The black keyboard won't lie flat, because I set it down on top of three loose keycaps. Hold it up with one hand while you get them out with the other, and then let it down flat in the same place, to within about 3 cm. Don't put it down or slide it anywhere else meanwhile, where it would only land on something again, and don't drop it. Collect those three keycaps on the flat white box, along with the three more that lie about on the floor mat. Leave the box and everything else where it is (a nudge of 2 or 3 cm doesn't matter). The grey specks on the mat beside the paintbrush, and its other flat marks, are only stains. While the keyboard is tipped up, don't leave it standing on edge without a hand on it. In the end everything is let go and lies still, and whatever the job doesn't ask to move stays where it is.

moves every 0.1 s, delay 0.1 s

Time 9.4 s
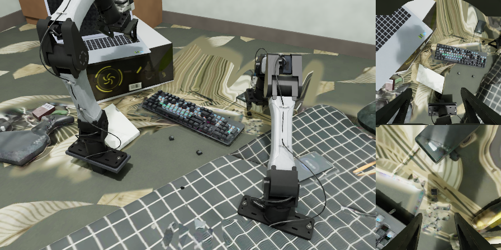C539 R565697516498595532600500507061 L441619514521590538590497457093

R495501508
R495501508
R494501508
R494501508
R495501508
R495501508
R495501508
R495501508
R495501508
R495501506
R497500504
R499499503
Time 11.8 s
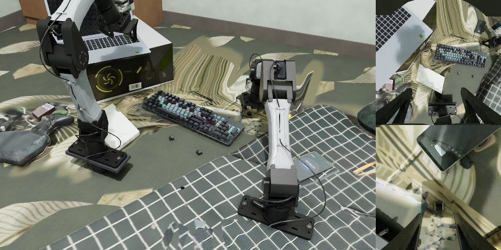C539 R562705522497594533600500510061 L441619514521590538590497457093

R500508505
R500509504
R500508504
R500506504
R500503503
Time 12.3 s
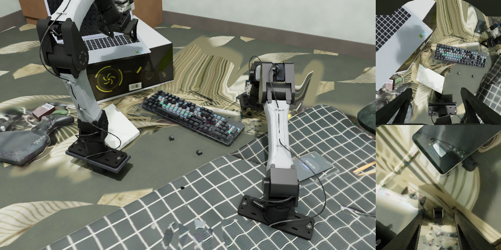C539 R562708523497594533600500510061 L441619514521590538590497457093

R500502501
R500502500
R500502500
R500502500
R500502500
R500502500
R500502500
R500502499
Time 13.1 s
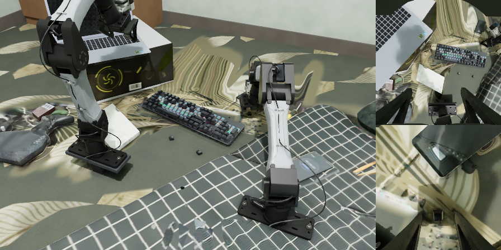C539 R562708524497594534600500509061 L441619514521590538590497457093

R500502499
R500502498
R500502499
R500502499
R500502499499501500460
R500502499499501500460
R499502498499501500469
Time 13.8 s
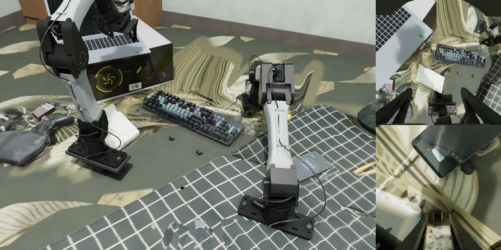C539 R562708524497594534600500509021 L441619514521590538590497457093

R499502497499501500487
R499502497499501500492
R500502497499501500492
R500502497499501500492
R500502497
R500502497
R500502497
R500502497
R500502497
R500502497
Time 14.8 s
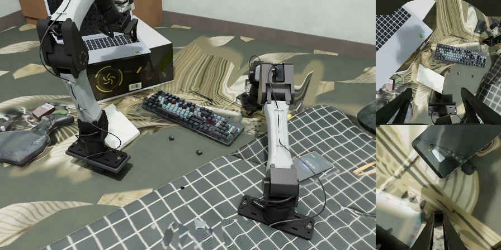C539 R562708525497594534600500509017 L441619514521590538590497457093

R500502497
R500502497
R500502497
R500502497
R500502497
R500502497
R500502497
R499484490
R499466484
R499448479
R499431484
R494418492507499500490
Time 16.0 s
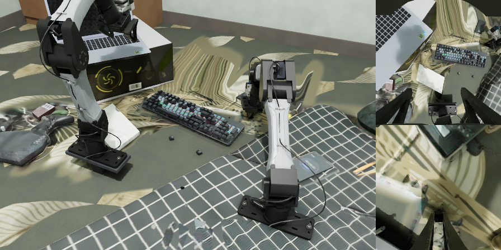C539 R561704515497597526600501508017 L441619514521590538590497457093

R487415493509499500490
R474435492509497500490
R464456492508496501490
R459472491507495501490
R472478495506496501490
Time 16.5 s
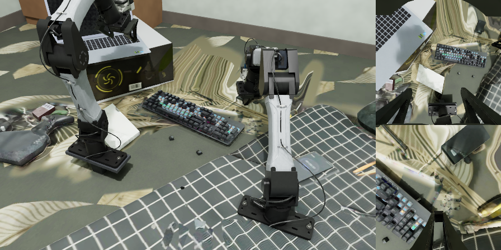C539 R549687511494595532599501514017 L441619514521590538590497457093

R474476497507497501490
R472473500509497502490
R464472499510496502490
R470472500509497502490
R470473499508497502490
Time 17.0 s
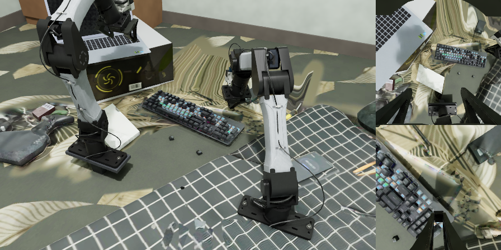C539 R535688508490594534598502521017 L441619514521590538590497457093

R469474499508498502490
R464475498509497502490
R471474500508497502490
R472474499508497502490
R470474501509498502490
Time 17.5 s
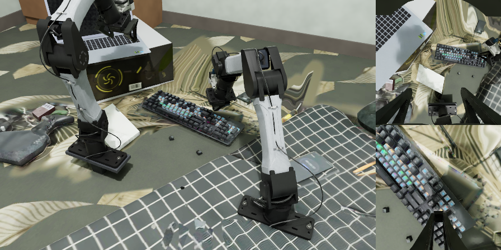C539 R521688505486592536596503528017 L441619514521590538590497457093

R464474499509497502490
R471474500508498502490
R471474500508498502490
R471473501509498502490
R465473500510497502490
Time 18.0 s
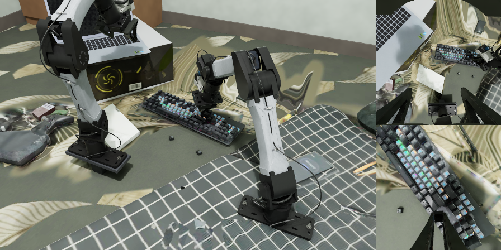C539 R507688502483590539594504533017 L441619514521590538590497457093

R472475500508498502490
R471476500508498502490
R470476501508498503490
R464477500509497503490
R471479501507498502490
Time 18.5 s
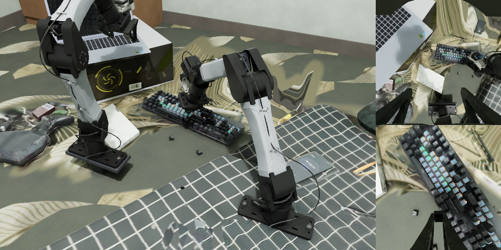C539 R492687499478588543592504540017 L441619514521590538590497457093

R470481502507498502490
R468482504507498502490
R461482505508497503490
R467484507508498503490
R467487506507498503490
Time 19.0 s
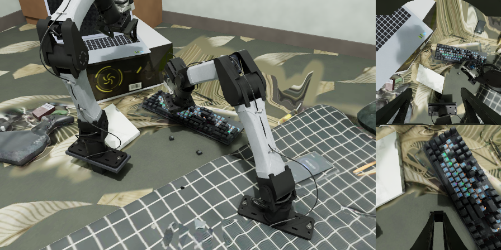C539 R478685495473585545588504547017 L441619514521590538590497457093

R465488507507498502490
R459487506508497503490
R466486506507498503490
R466486505506498503490
R464486507507498503490
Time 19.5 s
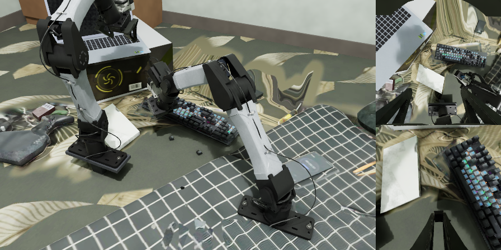C539 R465686492469583546585503552017 L441619514521590538590497457093

R459487506507497503490
R467488505506498502490
R466487504506498502490
R465487505507498502490
R459487504507497503490
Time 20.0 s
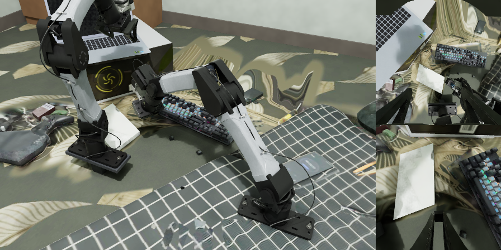C539 R450685491464580549582502557017 L441619514521590538590497457093

R469489502505498502490
R468490501505498502490
R466489503506498502490
R459488503507497503490
R469489502505497502490
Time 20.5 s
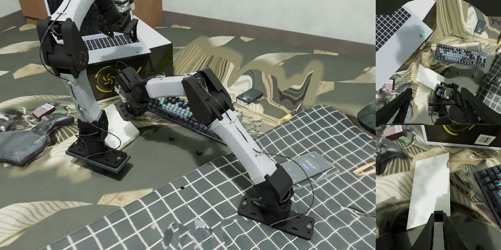C539 R435686489459577550578501562017 L441619514521590538590497457093

R470496501505497502490
R469502503506497502490
R471504504506498502490
R481514503504499500490
R491516504504500500490
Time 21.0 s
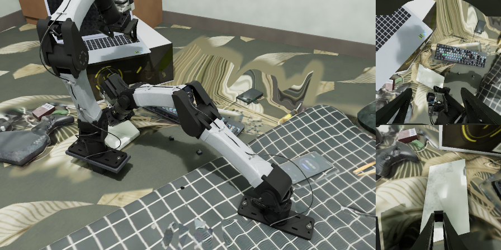C539 R423690487455575550575501566017 L441619514521590538590497457093

R497513508504501501490
R500510509503501501490
R503515506
R504519505
R505518505
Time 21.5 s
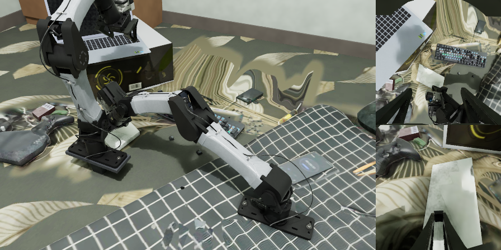C539 R420696487453572551575501566017 L441619514521590538590497457093

R505515505
R504512505
R504511506
R504512505
R505512505
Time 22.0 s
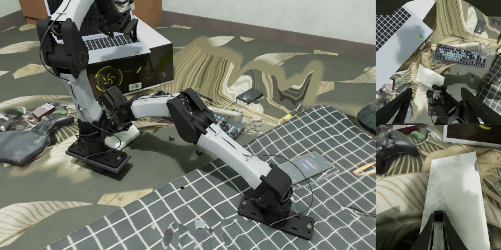C539 R421701487454573551575501566017 L441619514521590538590497457093

R505509505
R504506505
R504503506
R503502506
R504502506
R503502506
R504502506
R504502506
R503502506
R503502506
R503502506
R503501506
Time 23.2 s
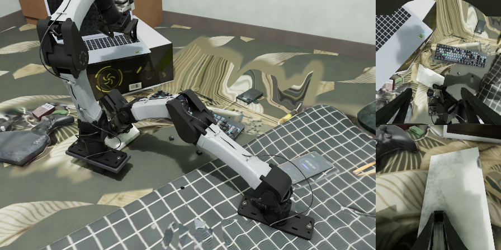C539 R421703486454573550575501566017 L441619514521590538590497457093

R503500506
R503501506
R503500506502501499520
R503500506502501499520
R503501506502501499513
R503501506
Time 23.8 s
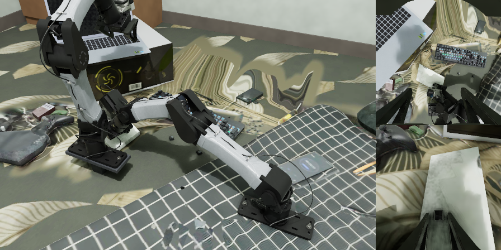C539 R421703486454573550575501566036 L441619514521590538590497457093

R503501506
R503501506
R506486504
R509472501
R509466502
R515454500
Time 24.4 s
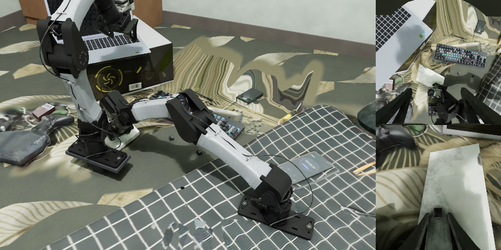C539 R423704485456575549575500566036 L441619514521590538590497457093

R520443500503501502500
R518438502504502503500
R521438504506502505500
R529447502505503505500
R540457500503504503500
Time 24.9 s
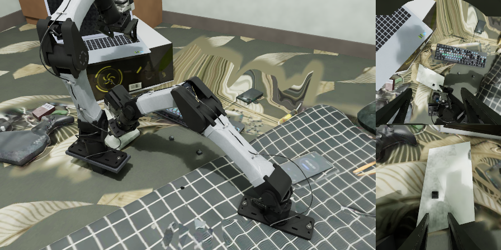C539 R432695479458577548575500566036 L441619514521590538590497457093

R531464506503504503500
R531464508504504503500
R534464505504504504500
R541463501503504503500
R529462506504503504500
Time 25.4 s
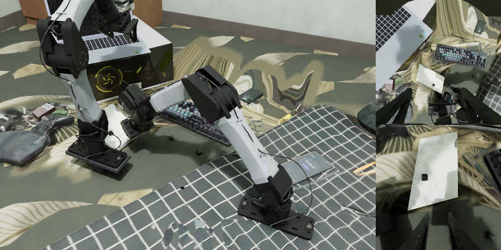C539 R447693474462579548577499563036 L441619514521590538590497457093

R529462507504503504508
R532465503504502504508
R540467499502503503500
R529467504503502504500
R528467504504502504505 L506512493500504501495
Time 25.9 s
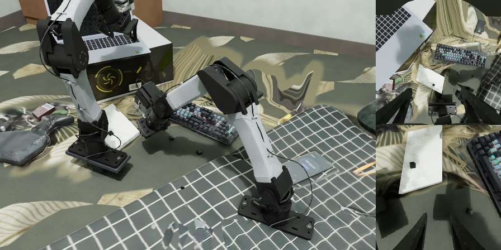C539 R461689472465580549581499559043 L441619514521590538590497457093

R531469501503501504505 L512524487499508501495
R539471497502501502500 L516532480499511502500
R528470503504501503500 L512521484500509501500
R527470501504501503500 L512520484500509502495
R531472498503501503500 L515524484501511502495
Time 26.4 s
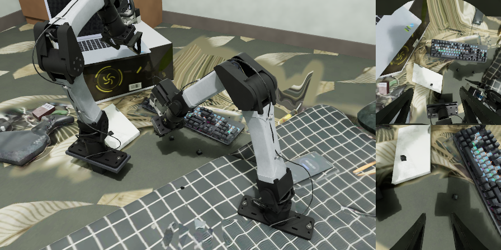C539 R474686468467581549582499557048 L446629509523591534586497449086

R539472495502501503500 L517531479500513503500
R528472500503501503500 L511522484500509502500
R527472498503500502508 L510522485501509502494
R531475494502500501508 L513525485502510502494
R540476491 L515532480500513504500
